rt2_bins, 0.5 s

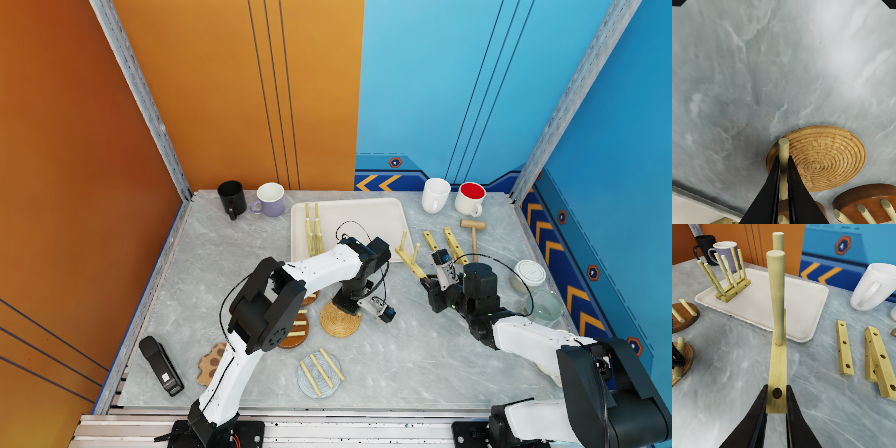R 347 -187 89, 74 42 -52, 49 -87 0, 18. L 302 8 19, 0 1 -100, -84 54 0, 8. Camera -129 51 874, 65 0 -76, 0 -100 0

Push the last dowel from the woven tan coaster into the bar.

0 128 128 128 128 128 128 255 132 120 162 80 149 152 255
